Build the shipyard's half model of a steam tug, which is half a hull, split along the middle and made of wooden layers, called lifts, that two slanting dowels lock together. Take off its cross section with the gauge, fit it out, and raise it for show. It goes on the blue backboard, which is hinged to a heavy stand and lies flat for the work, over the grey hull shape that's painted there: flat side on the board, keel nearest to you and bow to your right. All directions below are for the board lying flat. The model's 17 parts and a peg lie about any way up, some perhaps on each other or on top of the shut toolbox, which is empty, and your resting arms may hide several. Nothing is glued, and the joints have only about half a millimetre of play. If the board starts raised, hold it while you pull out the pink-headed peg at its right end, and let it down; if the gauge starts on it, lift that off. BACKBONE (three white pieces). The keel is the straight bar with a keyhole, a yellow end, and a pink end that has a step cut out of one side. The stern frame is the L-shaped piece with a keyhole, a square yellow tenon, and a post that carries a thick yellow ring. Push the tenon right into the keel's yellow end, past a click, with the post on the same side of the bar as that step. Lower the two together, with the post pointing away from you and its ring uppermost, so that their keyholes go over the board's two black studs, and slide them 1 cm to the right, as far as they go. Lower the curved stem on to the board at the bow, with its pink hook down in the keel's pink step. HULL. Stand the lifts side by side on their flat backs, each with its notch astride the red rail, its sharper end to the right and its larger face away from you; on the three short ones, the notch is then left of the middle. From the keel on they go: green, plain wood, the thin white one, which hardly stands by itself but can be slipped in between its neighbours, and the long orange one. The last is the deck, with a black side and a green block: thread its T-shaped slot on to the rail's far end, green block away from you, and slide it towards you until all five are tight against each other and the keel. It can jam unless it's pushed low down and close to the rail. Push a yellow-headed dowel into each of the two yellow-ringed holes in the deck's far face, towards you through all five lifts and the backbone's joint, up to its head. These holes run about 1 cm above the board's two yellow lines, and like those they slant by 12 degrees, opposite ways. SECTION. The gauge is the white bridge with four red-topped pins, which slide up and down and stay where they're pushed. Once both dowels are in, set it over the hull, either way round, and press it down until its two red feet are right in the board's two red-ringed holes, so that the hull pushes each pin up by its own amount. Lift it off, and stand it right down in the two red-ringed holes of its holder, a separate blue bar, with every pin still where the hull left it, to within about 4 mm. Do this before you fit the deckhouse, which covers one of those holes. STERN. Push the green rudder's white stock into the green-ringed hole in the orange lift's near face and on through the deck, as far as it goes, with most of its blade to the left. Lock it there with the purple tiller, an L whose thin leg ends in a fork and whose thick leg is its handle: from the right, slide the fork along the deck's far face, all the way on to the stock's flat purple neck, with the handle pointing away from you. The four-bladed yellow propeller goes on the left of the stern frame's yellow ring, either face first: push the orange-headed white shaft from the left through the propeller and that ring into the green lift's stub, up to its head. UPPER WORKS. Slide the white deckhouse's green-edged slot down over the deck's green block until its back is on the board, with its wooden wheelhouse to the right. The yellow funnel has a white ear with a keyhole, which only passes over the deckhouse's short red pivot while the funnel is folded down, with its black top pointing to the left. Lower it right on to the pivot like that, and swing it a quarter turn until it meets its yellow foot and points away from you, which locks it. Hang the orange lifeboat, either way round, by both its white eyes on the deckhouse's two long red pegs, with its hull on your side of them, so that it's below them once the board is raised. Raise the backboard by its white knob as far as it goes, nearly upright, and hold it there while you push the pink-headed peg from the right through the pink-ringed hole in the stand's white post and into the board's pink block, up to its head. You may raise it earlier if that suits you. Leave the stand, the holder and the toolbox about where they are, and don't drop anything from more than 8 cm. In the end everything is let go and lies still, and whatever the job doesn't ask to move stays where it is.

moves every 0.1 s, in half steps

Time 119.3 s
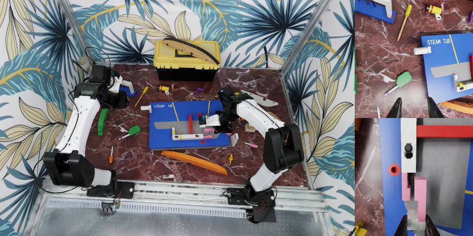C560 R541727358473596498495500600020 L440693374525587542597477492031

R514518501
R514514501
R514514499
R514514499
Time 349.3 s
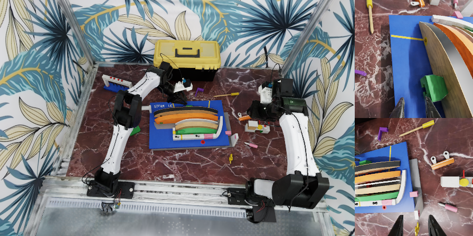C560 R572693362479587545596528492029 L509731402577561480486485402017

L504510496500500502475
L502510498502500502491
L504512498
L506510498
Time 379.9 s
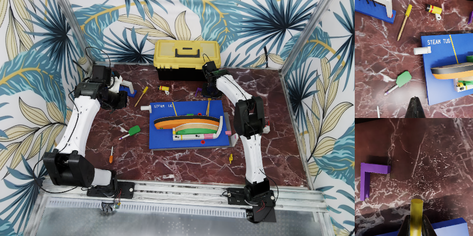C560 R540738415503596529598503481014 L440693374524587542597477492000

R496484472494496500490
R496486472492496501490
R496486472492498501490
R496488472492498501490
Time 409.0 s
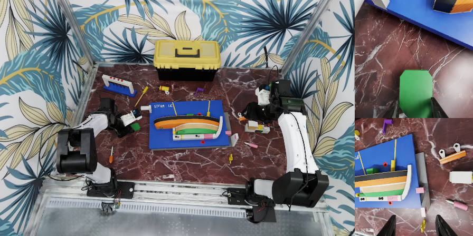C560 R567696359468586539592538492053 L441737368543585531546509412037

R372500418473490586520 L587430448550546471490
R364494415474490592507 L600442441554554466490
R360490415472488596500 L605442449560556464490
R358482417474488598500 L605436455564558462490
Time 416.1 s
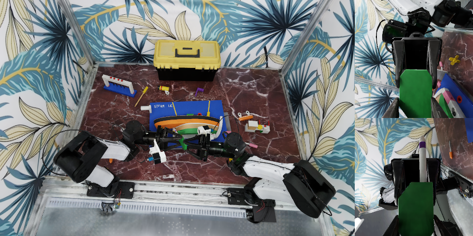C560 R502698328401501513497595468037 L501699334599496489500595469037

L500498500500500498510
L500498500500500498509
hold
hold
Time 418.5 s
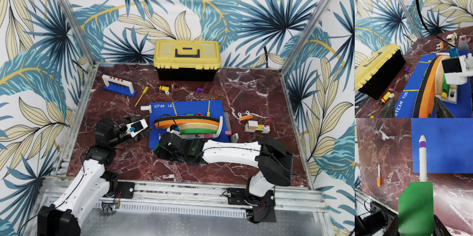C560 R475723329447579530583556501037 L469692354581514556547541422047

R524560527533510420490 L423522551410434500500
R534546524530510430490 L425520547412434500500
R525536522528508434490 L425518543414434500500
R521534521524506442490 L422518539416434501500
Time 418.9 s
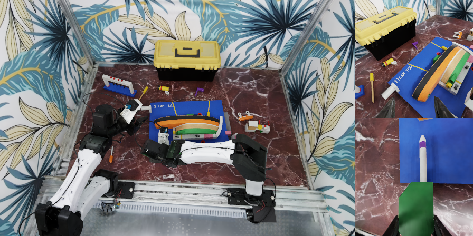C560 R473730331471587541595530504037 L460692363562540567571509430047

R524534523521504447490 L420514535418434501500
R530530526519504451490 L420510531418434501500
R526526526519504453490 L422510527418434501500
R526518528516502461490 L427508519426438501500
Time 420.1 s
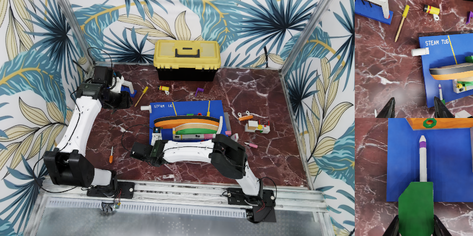C560 R473736337493587549600505504037 L442694375526587543597476491047

R516502507503502490490 L488492493
R510502503502500494490 L488492495
R504500502 L488492497
L492492497
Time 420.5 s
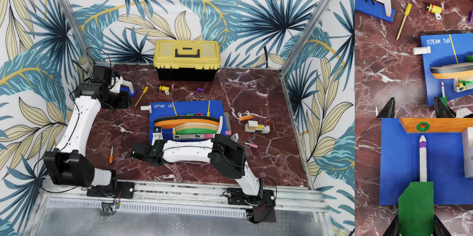C560 R475737338496586551600502504037 L441694374525587542597476493047

L496494498
hold
hold
hold
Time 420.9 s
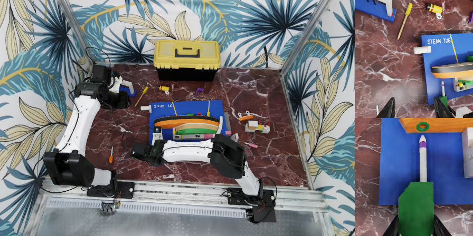C560 R475737338496586551600502504037 L440693374524588542597476493047

hold
hold
R498502502
R498502506
R499502510
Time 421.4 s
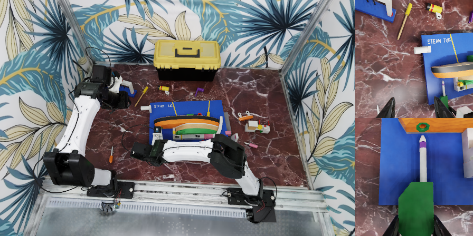C560 R475737338497586551600501504037 L440693374524588542597477493047

R499504512
R497504510
R497504508
R495504508
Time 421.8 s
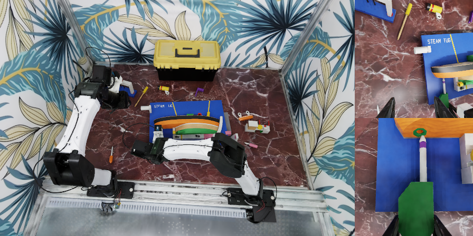C560 R476737340497586551600501504037 L440693374524588542597477492047

R492502507
R492502507
R492502507
R493502510
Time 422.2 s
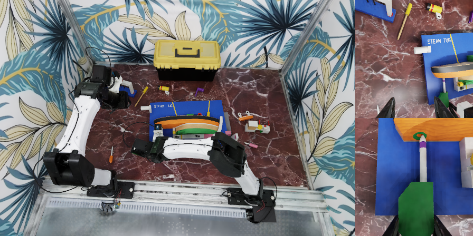C560 R476737341497586551600501504037 L440693374524588542597477492047

R493504512
R491504513
R489504513
R489504511
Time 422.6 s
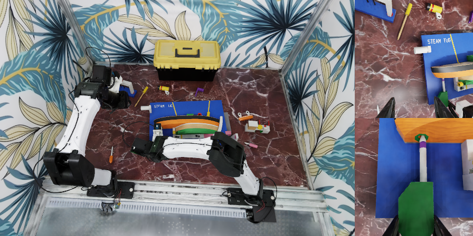C560 R476737342498586551600500505037 L440693374524588542597477492047

R491502511
R492500507
R492500503
R492500503
R492500503
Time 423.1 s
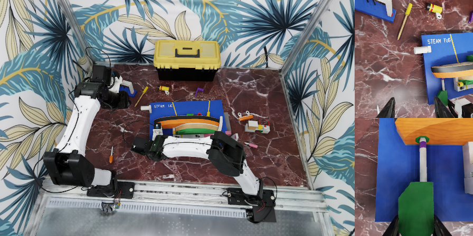C560 R475737343497586550600500505037 L440693374524588542597477492047

R492498503
R494500502
R494498500
R496498500
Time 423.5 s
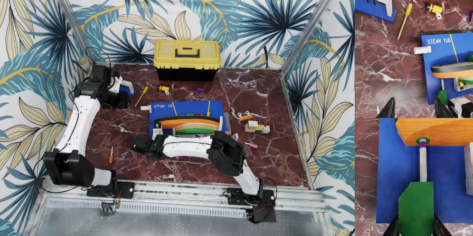C560 R475737343497587550600501505037 L440693374524588542597477492047

R496498500
R496498500
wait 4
R499498512
R498498526
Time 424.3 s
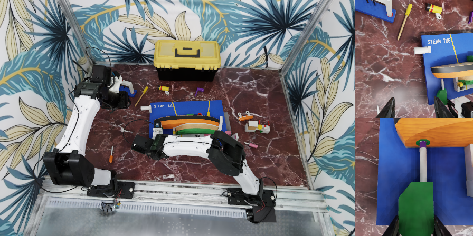C560 R475737344497587550600502504037 L440693374524587542597477492047

R496498536
R494498538
R494498536
R496498532
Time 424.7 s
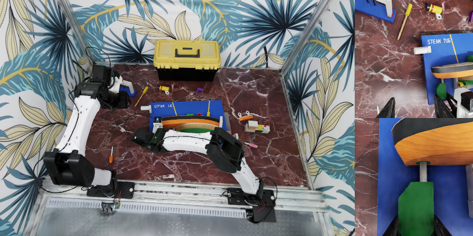C560 R474737351496587550600502503037 L440693374524587542597477492047

R499498522
R499498518
R499498516502498500490
R499496518
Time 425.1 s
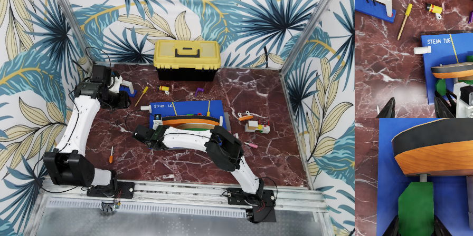C560 R474737354496587550600502504037 L440693374524587542597477492047

R499496518
R499496514
R499496508
R498496504
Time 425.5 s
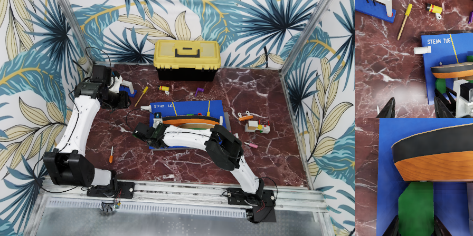C560 R474737355496587550600502504037 L440693374524587542597477492047

R498496504
R498498498
R497500492500498500490
R497500492
R497500492
R497500492
R497500492
R498500494
R498500494
R498500494
R498500494
R498500494
R498500494
R498500496
R498500496
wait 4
R498500498500500500514
R498500498500500500510
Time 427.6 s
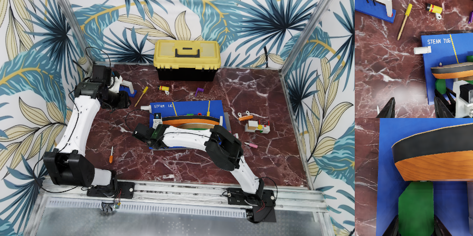C560 R474737354496586551600502505043 L440693374524587542597477492047

R498500500500500500509
R508502503
R508502505
R508502503
R508502505
R508502503
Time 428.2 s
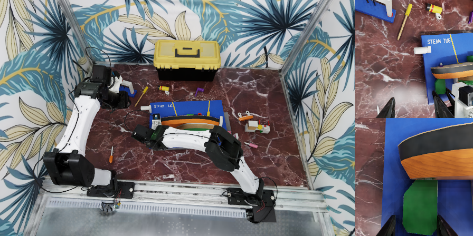C560 R473737354495586551600502506048 L440693374524587542597477492047

R506502504
R506500504
R508482493
R507466482
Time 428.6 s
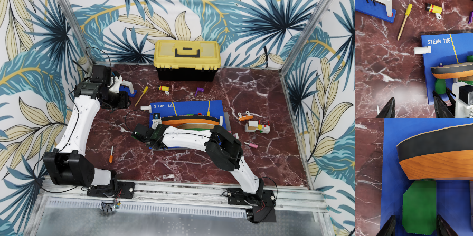C560 R474737354496587550600502505047 L440693374524587542597477492047

R522442495500504498500
R533416510500506502500
R556398553502512504500
R574390587502516506500
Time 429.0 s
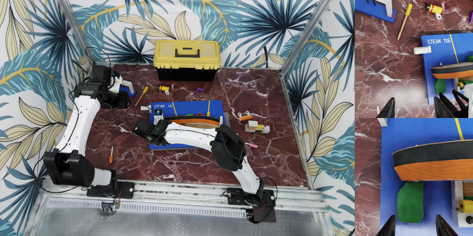C560 R478728357498587549600502502047 L440693374524587542597477492047

R590398616502520502500
R596412618502518498500
R591438610500514496500
R589460606498512496500
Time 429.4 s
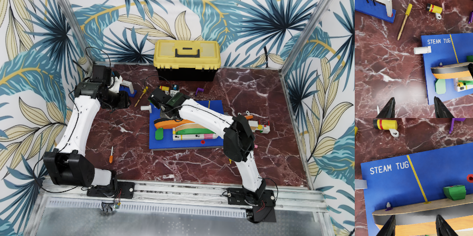C560 R493715380503586551599505486047 L440693374524587542597477492047

R587496607498510496500
R583528611496510494500
R575570609495510492500
R565590612496510494500
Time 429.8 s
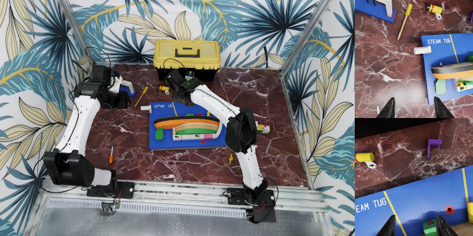C560 R509717398510587549597503476047 L440693374524587542597477492047

R555588603498508498500
R544574597502506502500
R529552580504504504500
R520540569506502504500
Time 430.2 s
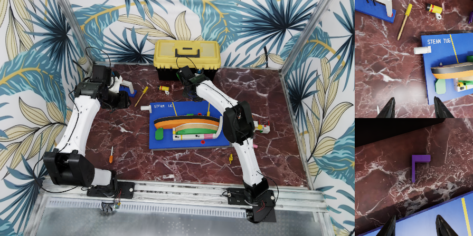C560 R519729412514587547595502469047 L440693374524587542597477492047

R509528552
R504524536
R497516522
R493512512
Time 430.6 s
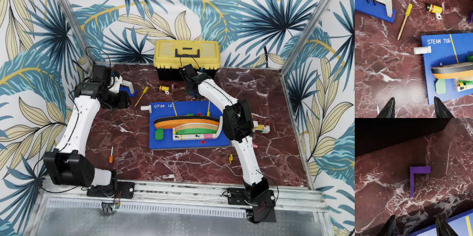C560 R521732417513587548595503468047 L440693374524587542597477492047

R493510508
R493510508
R494512506
R494512506
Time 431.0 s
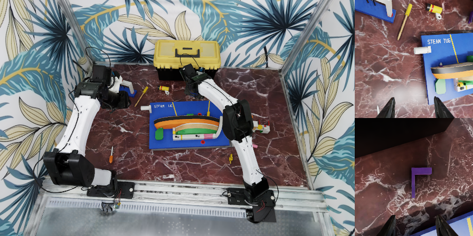C560 R521732418513587548595503469047 L440693374524587542597477492047

R494510504
R496510502
R498504500
R498500500
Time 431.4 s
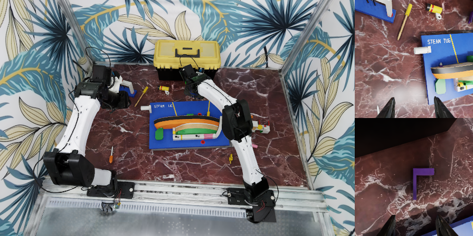C560 R521733418513587548595503470047 L440693374524587542597477492047

hold
hold
hold
R500508504500502498475
R503518512500502498475
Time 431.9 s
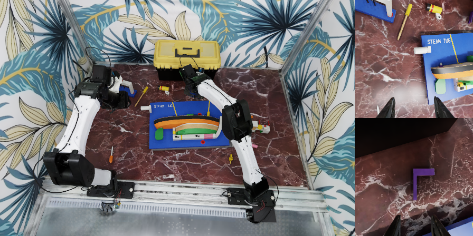C560 R521733418512586549595503470029 L440693374524587542597477492047

R503526516500502498487
R507530518
R509528519
R510522523
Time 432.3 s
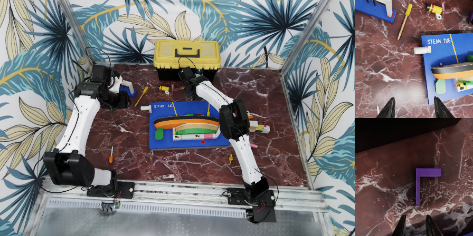C560 R520739420513587547595502470023 L440693374524587542597477492047

R508518524
R512516523
R509510517
R507510516
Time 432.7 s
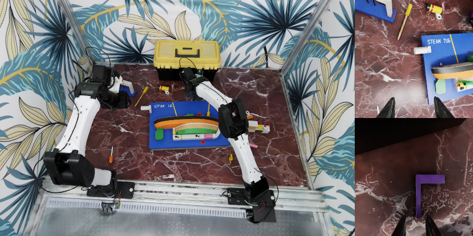C560 R521742422514587548595502470023 L440693374524587542597477492047

R507510514
R507510514
R507512512
R507514514
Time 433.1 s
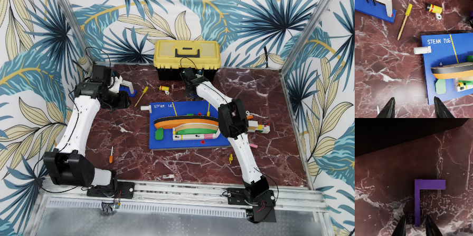C560 R522744424514587548595502469023 L440693374524587542597477492047

R507512514
R505506512
R505502508
R504498506
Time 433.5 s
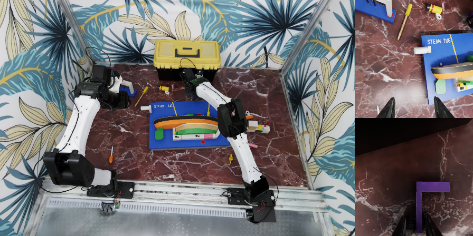C560 R522745425513587548595502470023 L440693374524587542597477492047

R506498506
R506498506
R506498506
R504498504
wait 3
R500502500500500498477
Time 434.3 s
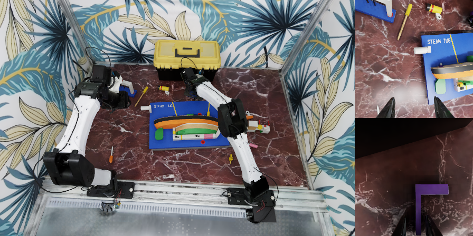C560 R522745425513586549595503469015 L440693374524587542597477492047

R500502500500500498477
R500502500500500498493
R502504498
hold
R504502498
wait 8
R502488498 L508502497512508505493
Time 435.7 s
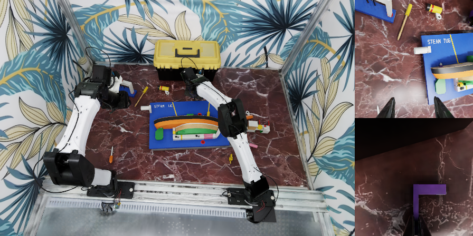C560 R522745426514586549595502469005 L440693374524587542597477492046

R502476498 L516504495523516509493
R500462498 L527506490541530519500
R498450500500502502496 L537500490556542526500
R482430473494508526496 L542494497568548530500
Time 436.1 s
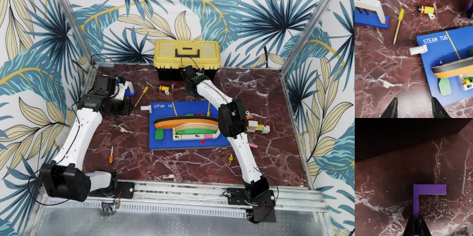C560 R523742425514587547595501469005 L445696371525582552596486475041

R468416442483512549496 L540490505574550531500
R452404411472518570496 L541490511578550533500
R439376400469524584496 L545486513580550533500
R429362398466528590496 L547482513582550533500
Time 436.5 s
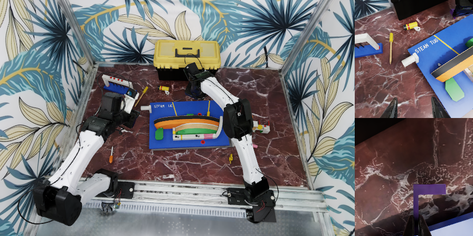C560 R518733414494594535589520460005 L451699368532566568586511450041

R427370392458530593496 L547476513582550531500
R426386385450528589496 L549474511584550531500
R428396378441528586496 L551470509584550531500
R428392378435526582496 L554470503584552531500
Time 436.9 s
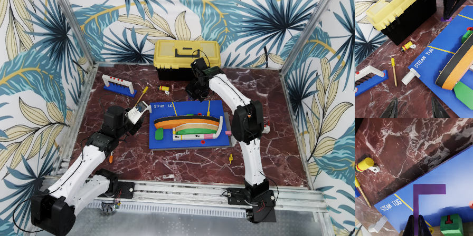C560 R510721400463591517569539440005 L457701368542546578568541440041

R428382378433526580496 L554466501586552531500
R430374378431524579496 L558466494586556529500
R432370374427520575496 L561464490586558529500
R436374384428516569496 L563462486588558528500
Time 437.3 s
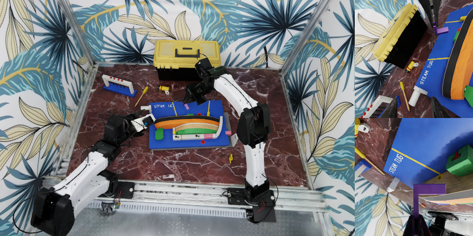C560 R502709385437577497547535419005 L464702367557527578544570444041

R443378391432514563496 L565464482588560528500
R452392405439510554496 L561466478588558528500
R457400417449506547496 L559466476588558526500
R462410436464502538496 L556466472590558526500
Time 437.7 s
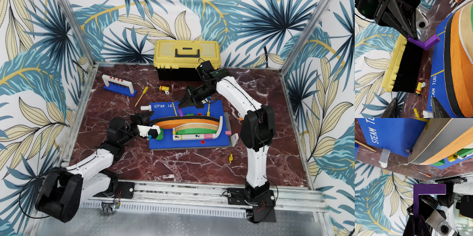C560 R497701375422560483535519408005 L473704366574514566518590460041

R469420450476500532496 L556462466592560526500
R477430461486498525496 L552466465588556522500
R484438469491498521496 L546470463582552521500
R488442473495496518496 L538472467569544518500
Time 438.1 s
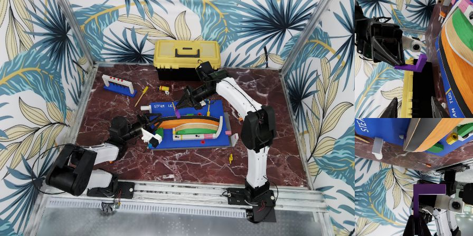C560 R495699373419555480532513406005 L480704363588505547500599489041

R490446473499496516496 L532470472561538514500
R490446475499496516496 L523470478549528509500
R490448475499496516496 L517482483535520508500
R491452479501496514496 L509490487522512505500
